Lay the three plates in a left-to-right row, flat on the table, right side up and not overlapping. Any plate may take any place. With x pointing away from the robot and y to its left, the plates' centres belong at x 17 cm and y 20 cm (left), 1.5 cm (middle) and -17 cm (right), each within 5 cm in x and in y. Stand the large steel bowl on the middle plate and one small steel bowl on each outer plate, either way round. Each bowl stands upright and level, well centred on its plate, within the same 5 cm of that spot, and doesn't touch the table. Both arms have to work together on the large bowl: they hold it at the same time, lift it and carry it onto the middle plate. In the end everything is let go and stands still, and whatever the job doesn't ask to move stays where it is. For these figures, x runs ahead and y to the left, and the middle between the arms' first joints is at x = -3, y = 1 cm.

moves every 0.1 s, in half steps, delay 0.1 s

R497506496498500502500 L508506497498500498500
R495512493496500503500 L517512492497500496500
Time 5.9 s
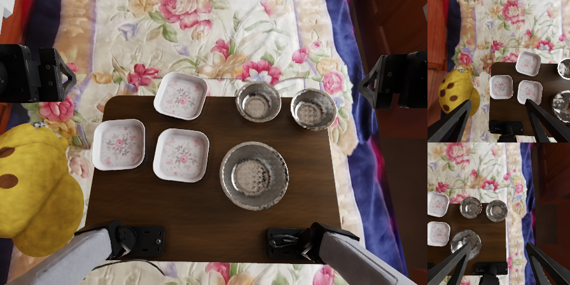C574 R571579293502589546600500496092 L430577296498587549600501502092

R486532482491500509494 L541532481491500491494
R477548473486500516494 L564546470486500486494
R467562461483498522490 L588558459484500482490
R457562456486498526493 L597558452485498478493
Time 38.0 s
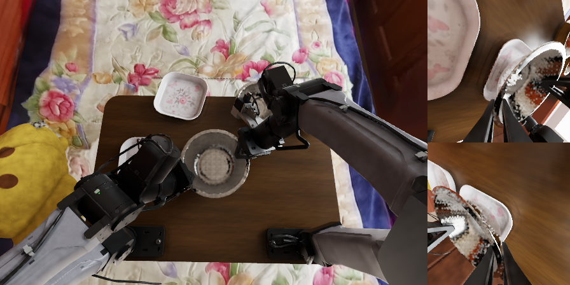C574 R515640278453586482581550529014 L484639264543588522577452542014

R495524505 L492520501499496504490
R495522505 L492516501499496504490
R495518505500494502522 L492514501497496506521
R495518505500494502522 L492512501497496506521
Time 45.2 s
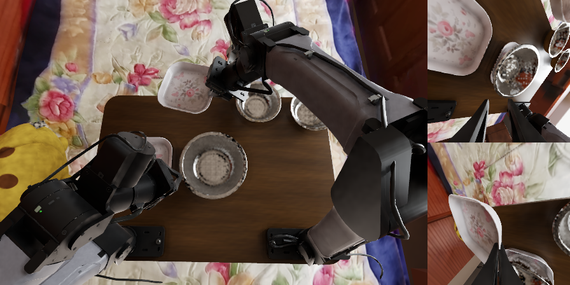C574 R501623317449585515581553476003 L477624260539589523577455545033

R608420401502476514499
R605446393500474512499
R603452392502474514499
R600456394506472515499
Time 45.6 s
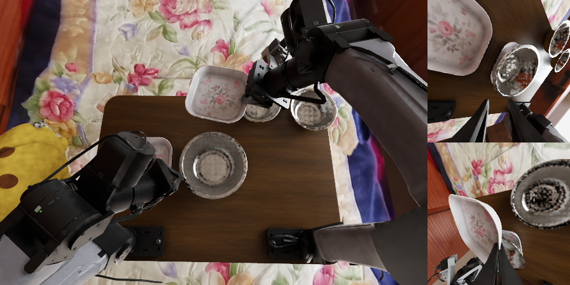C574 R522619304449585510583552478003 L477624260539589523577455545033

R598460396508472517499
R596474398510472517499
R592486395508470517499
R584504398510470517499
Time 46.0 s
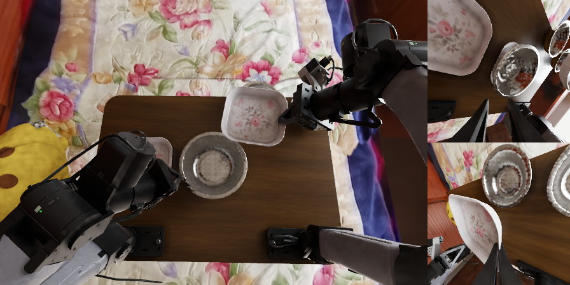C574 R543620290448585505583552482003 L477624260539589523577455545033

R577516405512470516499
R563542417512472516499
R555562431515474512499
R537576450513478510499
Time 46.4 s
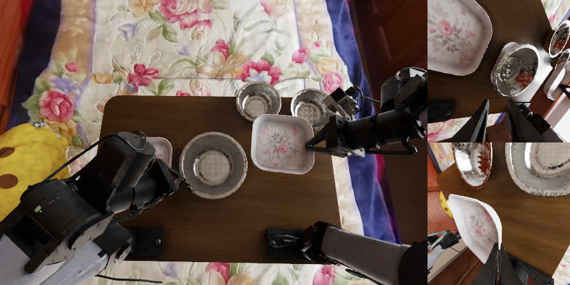C574 R557629277443582501582556488003 L477624260539589523577454545033

R528588473513482506499
R516568498516486502499
R513546512518492500499
R510518517518496500499
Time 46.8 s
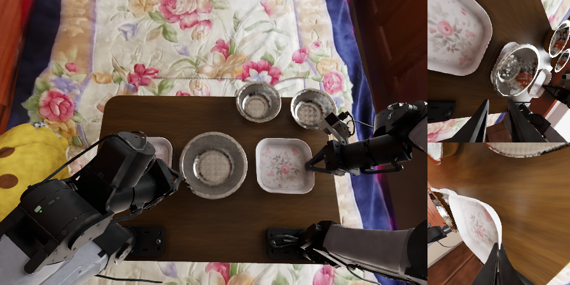C574 R560643271442581496581558494003 L477624260539589523577454545033

R506502515514500502499
R503494510512500504499
R499490508507502505499
R497488506505502507499
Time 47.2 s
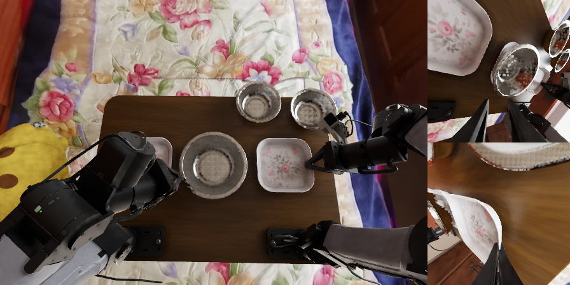C574 R561645272443582498582556497003 L477624260539589523577454545033

R497488506505502507499
R495488505505502507499
R493488505505502507499
R493488505503502506499
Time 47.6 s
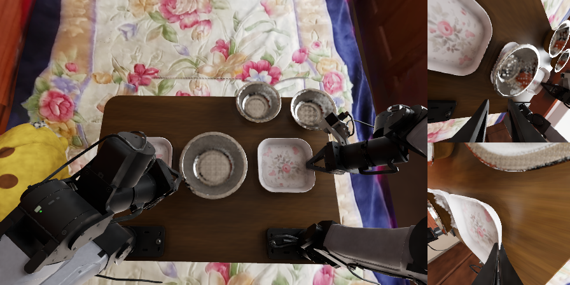C574 R561645272443582499582557498003 L477624260539589523577454545033

R494490503503502506499
R494490503
R496492501
R496494499
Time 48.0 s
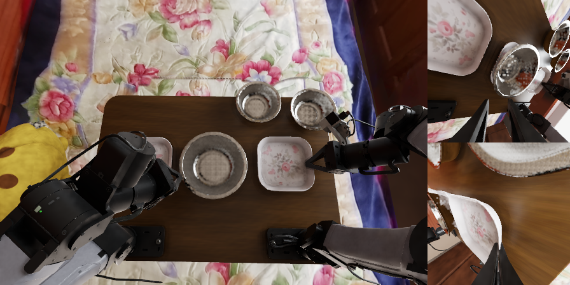C574 R561644273441581501581559498003 L477624260539589523577454545033

R498494498
R500496500
hold
hold
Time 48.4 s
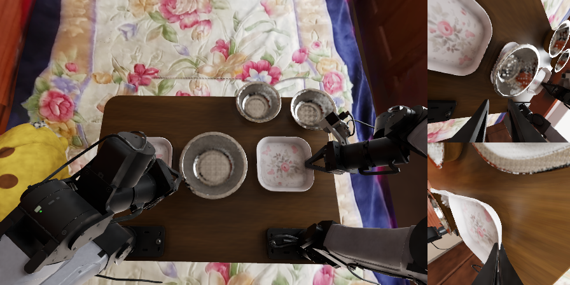C574 R560644273440580501580560498003 L477624260539589523577454545033

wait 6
R502508500502500498499
R504518501506500499499
R504528501506500499499
R504536501506500499499
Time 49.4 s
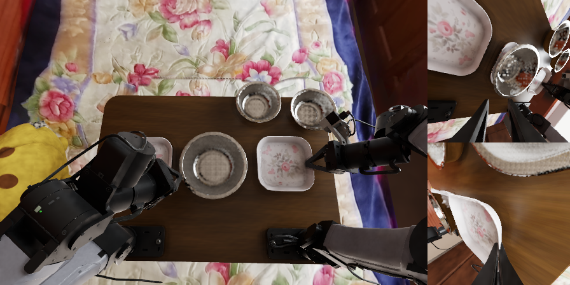C574 R561644273441581502581559498003 L477624260539589523577454545033

R500538500
R500538500
R498534500
R498530498
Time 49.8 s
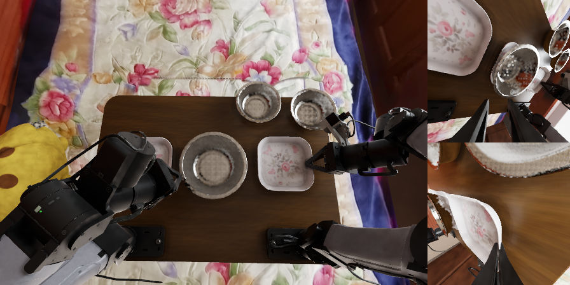C574 R561646273442581503581558500003 L477624260539589523577454545033

R498526498500500502517
R496524498500500502517
R497524496500500502513
R499522496
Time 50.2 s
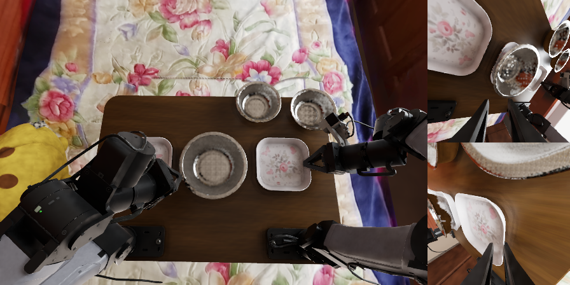C574 R561646273441581503581559500018 L477624260539589523577454545033

R498520498
R500512500
R506500501 L505502509500504500500
R512488500 L512502518500506500500
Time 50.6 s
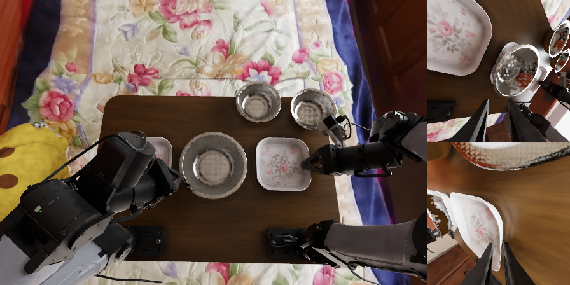C574 R561649273441581503581559500019 L477624260540589523577454545033

R527464497 L528504546500514500500
R541440497 L545506570500522498500
R555422513496502498500 L564508599501532496500
R558416522494504497500 L578506611505540493500
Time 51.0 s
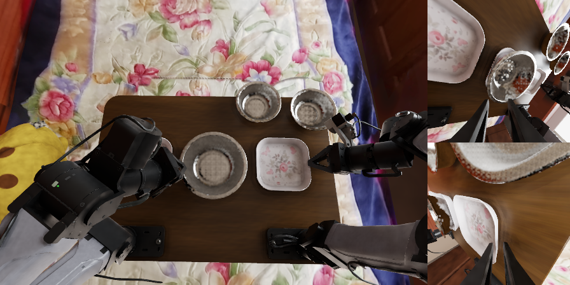C574 R568644276442581509581558500019 L481625269538590519580457543033

R555432539488508496508 L585500620507546491500
R554452551482512498508 L587498620509548489500
R553470561480516497509 L586500618507546489500
R554474567478520495505 L582508614503546490500
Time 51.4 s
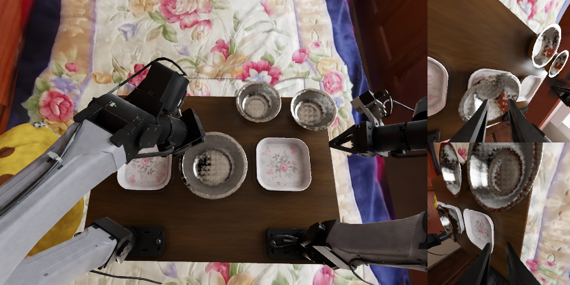C574 R578636287445582513583556497028 L493626290543590513585455527033

R555476572481524493508 L579516609501546492505
R554478578481524493505 L575522605499546492505
R547484571479522493507 L564532585495542495500
R542490562478522495500 L552542565490540497500
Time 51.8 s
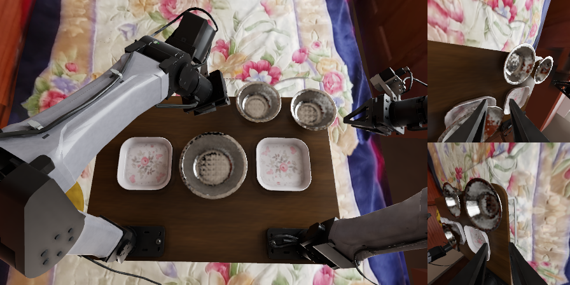C574 R589633303449584518583554486037 L507627313549587511587451508038

R527498538478516495500 L531548528486530500500
R516504518480512497500 L514552502484524502500
R504504501482508498500 L497544477481516504500
R499500494484504498500 L495532475484512502500
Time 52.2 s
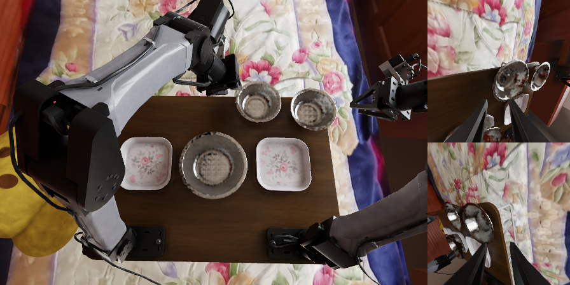C574 R593635309450585518582553479040 L512631321549587506587451498038

R497496492486502496500 L493526475484508502500
R497494492488500496500 L493526477484506500500
R499494494489500494500 L493526477484506500500
R499494494489500494500 L493526477486506502500
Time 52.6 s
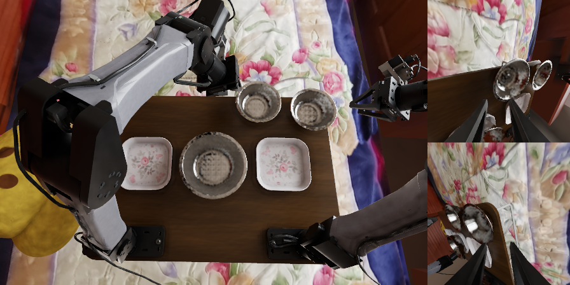C574 R593634309450585518582553477040 L512631320550586505587450497038

R499496494490500497500 L495524479486504502500
R499498494492500497500 L496518483490504503500
R501502494 L499510490494502501500
L501500496
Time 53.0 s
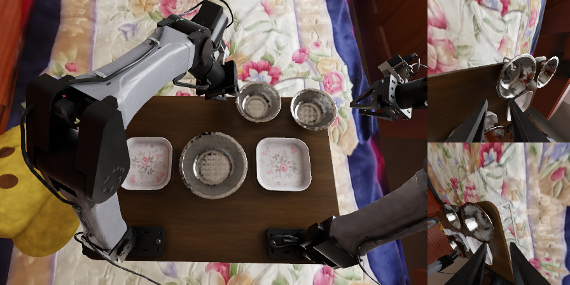C574 R593634308452587514583550475040 L511634317549587498587451498038

hold
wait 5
R484502498 L500502502
R471506492 L499502504
R453522492 L509518505
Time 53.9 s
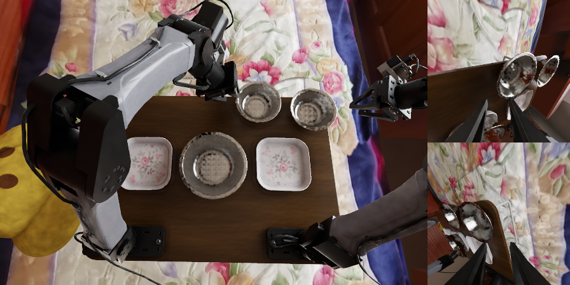C574 R592635307451586512583550474040 L511634317549587498587451498038

R446534495 L517534506
R456538510511502495500 L529556506
R467538524517504492500 L537570507
R482528528519504492500 L538562505
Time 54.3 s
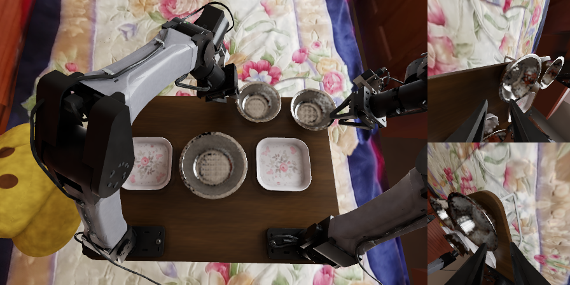C574 R582644304449586505582551472040 L513639318549587496587451499038

R490518527519504492500 L532552502
R499500526519504494495 L518536502502496500496
R501492520517504496495 L508526503
R500488514514504498500 L504524501
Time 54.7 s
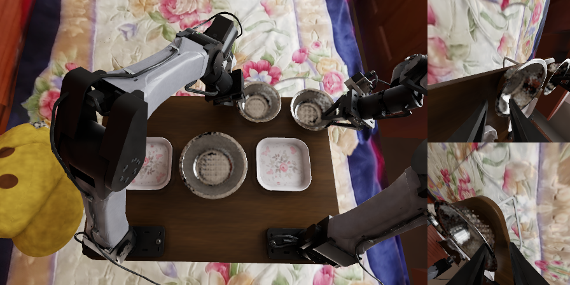C574 R581648306451587508583549473035 L517643318549587497587451498035

R498486512514502498500 L502524498
R497486510512502498500 L502524498
R497486510512502498500 L501524496
R499484510512502500485 L501520496502498502485
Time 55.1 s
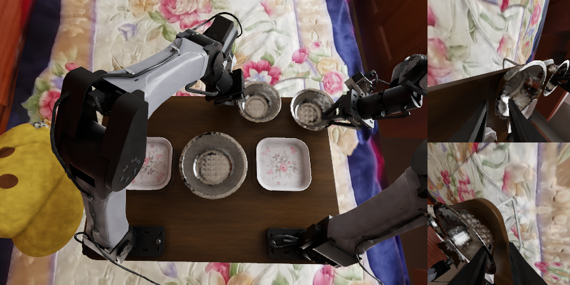C574 R581649306451587509583549473035 L517644318550587497587450499035

R498484512510502499485 L500514498502498502485
R499490508508502501493 L499506504504498502492
R498496502 L499500506
R498500500 L498500504
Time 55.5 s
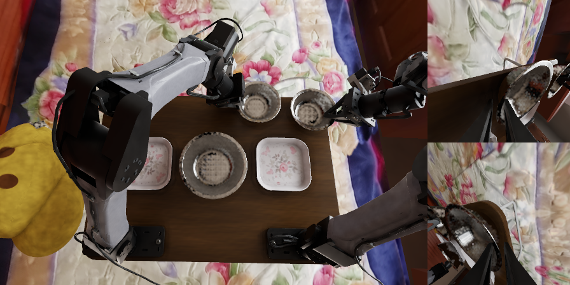C574 R581646308452587514583550475021 L517646318549587498587451500020

hold
R502500500500500500480 L498500500500500500480
R502500498498500500480 L498500500500500500480
R502502498498500500491 L496500498498502500488
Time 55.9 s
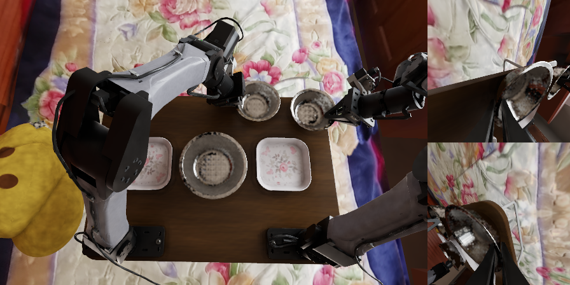C574 R580646308451586514583551475011 L518646319549587499587450499012

R502502498498500500491 L494500497498500502489
R502502498498500500491 L497500496498500502489
R502496498 L496490498
R502490498 L496478498
R502472498 L491444495
R502454498 L487410494
R497434490 L470374484
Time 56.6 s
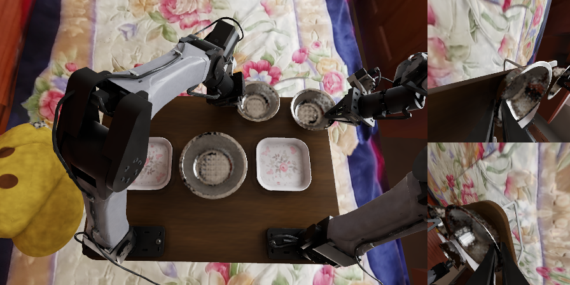C574 R581645308451586514582551475011 L517645317547588497588453501012

R492420481 L457342476505502495490
R481422463 L428338462509502493490
R474428452 L407344454509502493490
R466446439 L391378439507504493490
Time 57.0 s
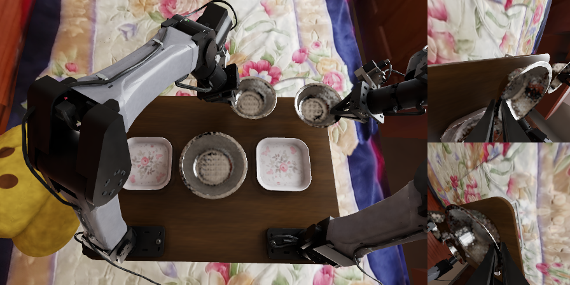C574 R580634307453587517584550477011 L508627315547588499588453501012

R457464426492500503491 L381418420501506496490
R452480417489500505491 L379450410497508496490
R454486419489500505491 L383458410497510494490
R457492424492500503491 L389460411501510490490
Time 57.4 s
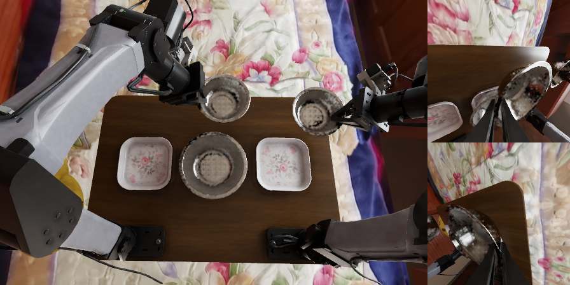C574 R574629297453587517584550477011 L487621305545589499589455504012

R457498424492500503491 L392462413504512488490
R457504424492500503491 L394472412504512488490
R459508426492500503491 L396480412504512488490
R461514430494500503491 L401496410504514486490
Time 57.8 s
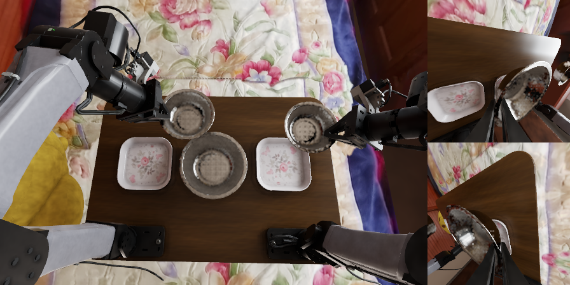C574 R567629286453587516583550476011 L466621295544590500590456505012

R462518433494500501491 L405506411504514486490
R464526437 L414522416504516486490
R467532443 L421536423506516487490
R474536454 L440546436507516489490
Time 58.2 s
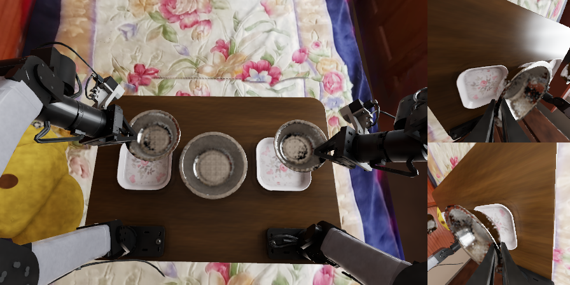C574 R561632275451586514583551475011 L447628283546589498589454506012

R479538463 L450552447509516491490
R489532478 L470542470511516495490
R496526487 L481532488512514498490
R500518498 L492516501510510497490
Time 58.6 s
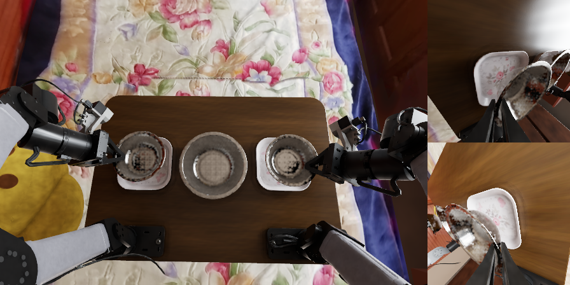C574 R558636270451586513582551475011 L440636275548587496587452503012

R502512500 L498504504508506497490
R502508500 L500496502506504497490
R500506498 L502494500504502497490
R500506498 L504492499
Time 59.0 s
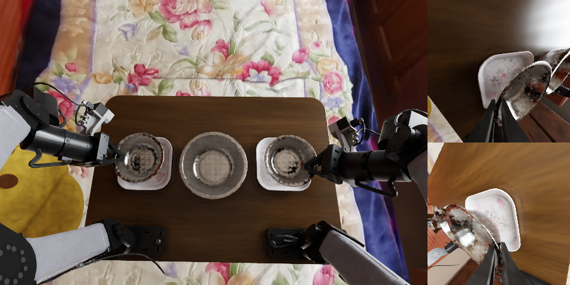C574 R558637270452586514583550475011 L440638276548588497588452499012

R501506496 L504492497
R500504498 L504492497
R500504498 L506492497
L506492497
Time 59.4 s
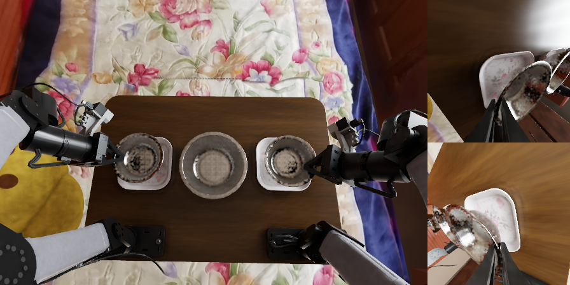C574 R558638270452586514583550475011 L439638276548588498588452498012

L506494497
L506494497
L506494497
L506494497
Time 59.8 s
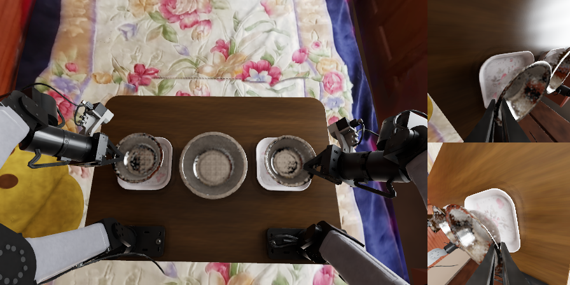C574 R558638270452586514583550475011 L439638276548588498588452498011

L506494497
L504494497
L502496496
hold
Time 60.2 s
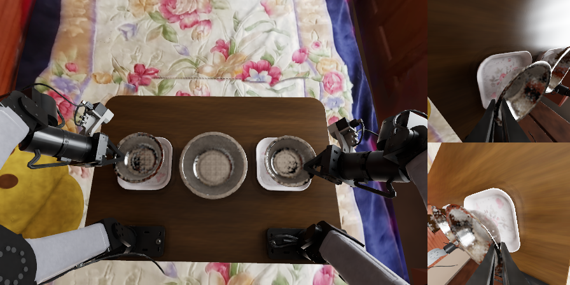C574 R558638270452587514583550475011 L440637276549587498587451498011

hold
hold
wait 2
R496512501 L500514498
R492526503500500502491 L501526496499500504490
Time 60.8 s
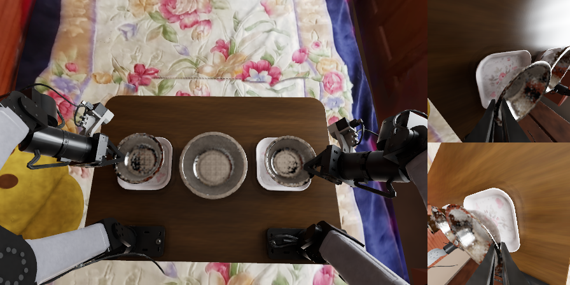C574 R558638270452587514583550475011 L440637275550587498587450498011

R494536503 L500538498
R497540506 L495544509505500507490
R501534508 L489540519509500509490
R501528508 L487536523507500509490
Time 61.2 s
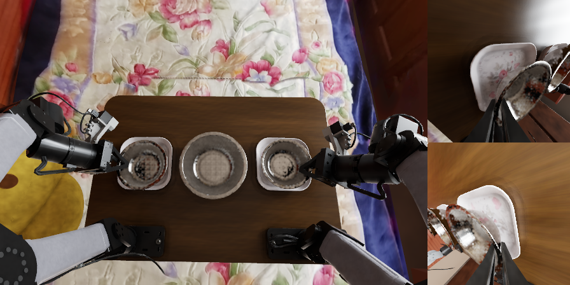C574 R556644269452587513583550475011 L442642272551586496586449500011

R503518508 L487526523507500507490
R501512506 L487522521505500507490
R499508504502500502514 L490520517503500506514
R500506502499500504514 L490520515501500504512
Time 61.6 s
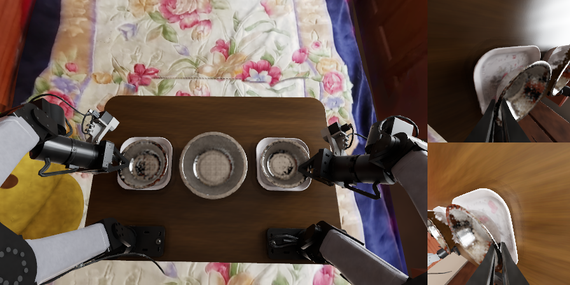C574 R557645270453587515583549476012 L441643273550587498587450499012

R498506502499500504512 L490518515501500504510
R498504502 L490518515
L492516513
L493510509
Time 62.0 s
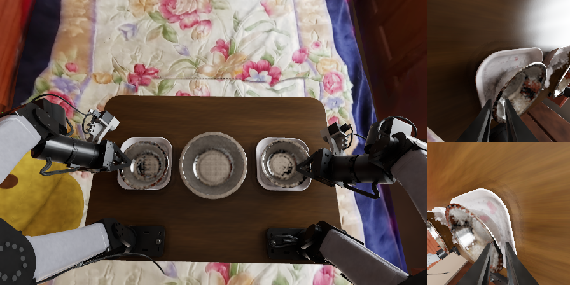C574 R557646270452587514583550475024 L441644274549587498587451499023

R502492500 L491498505
R506482499 L488486500
R517460494 L478464499
R527440491 L466444500
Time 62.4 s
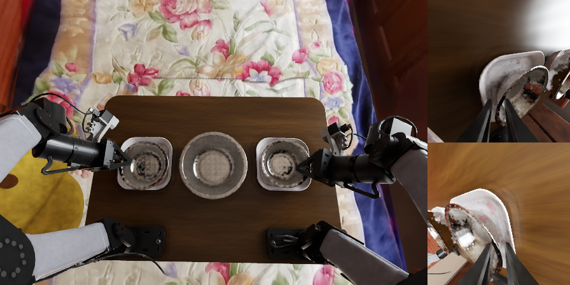C574 R558646269452587514583550475024 L440644275549587499587451498023

R531420492 L462424497
R526412487 L467416488496504501500
R513418479498494502500 L480420479492506499500
R505424476496494501500 L491426475492506499500
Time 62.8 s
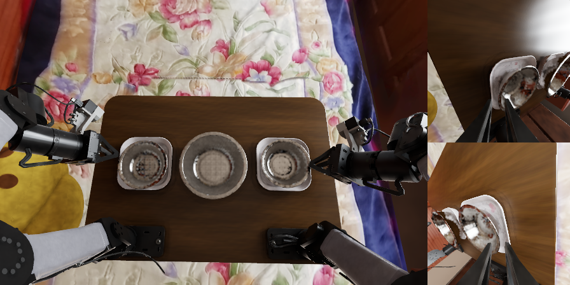C574 R564636271452586517583551475024 L434635278547588502588453499023

R497444475496496501500 L497446473492506499500
R497462479 L501462474494506499500
R496474481 L501472476496504501500
R498478486 L498474482
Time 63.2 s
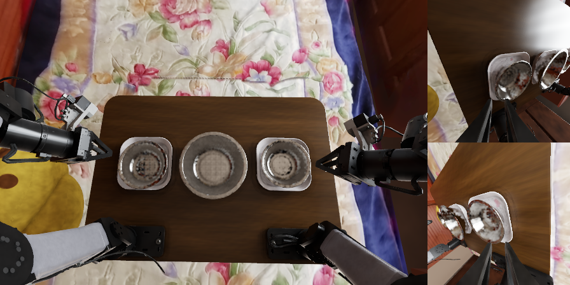C574 R563632270451586515582552475024 L434631277549587499587451499023

R500478488 L498474486
R501478490 L498474486
R501482492 L497478490
R503488494 L499486492
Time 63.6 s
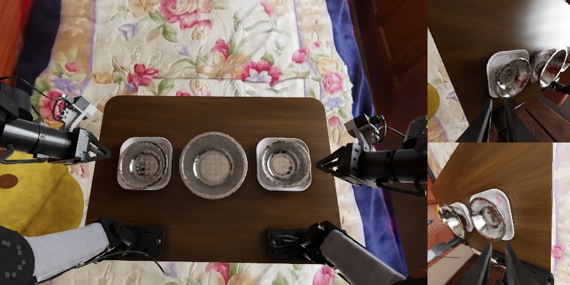C574 R563629269451586515582551476024 L433629276548588499588452499023

R501496494 L501494494
R502500496
hold
hold
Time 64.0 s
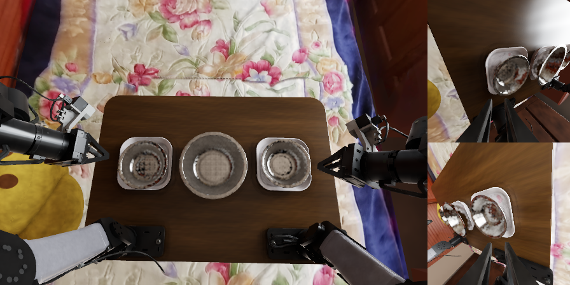C574 R563629268451586514582551476024 L433628275548588498588452498023

hold
hold
hold
hold
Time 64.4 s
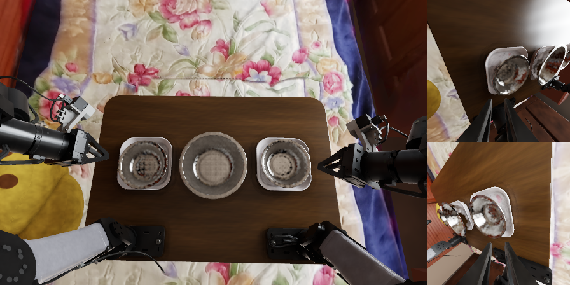C574 R563629268451586514583551476024 L433628275548588498588452498023

hold
hold
hold
hold
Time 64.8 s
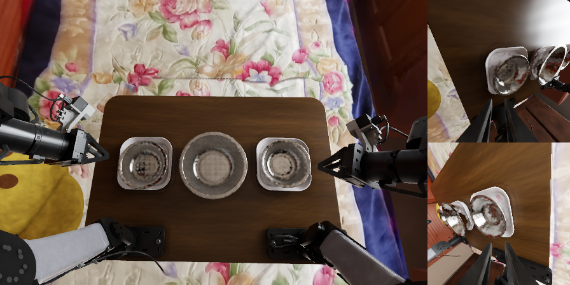C574 R563629268451586514583551476024 L433628275548588498588452498023

hold
hold
hold
hold
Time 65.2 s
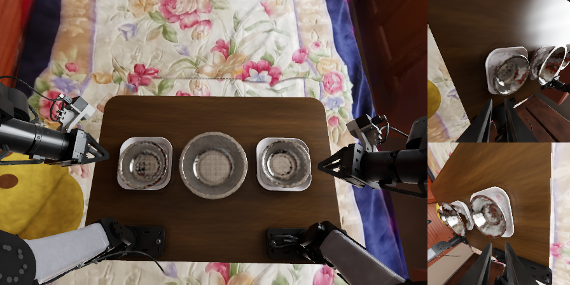C574 R563629268451586514583551476024 L433628275548588498588452498023

done
